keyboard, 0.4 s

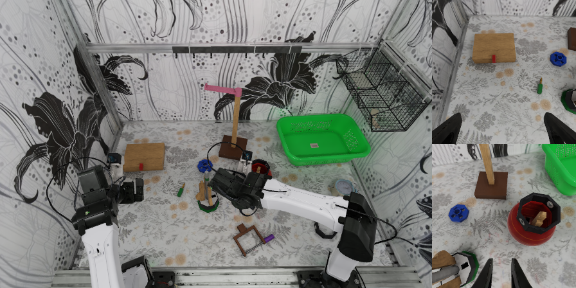R 87 727 433, 11 66 74, 98 5 -19, 23. L -292 678 387, 0 67 74, 100 0 0, 91. Camera 919, 0 78 63, 100 0 0

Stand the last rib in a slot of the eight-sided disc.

R> d16 f2 w9 e4 L> x1
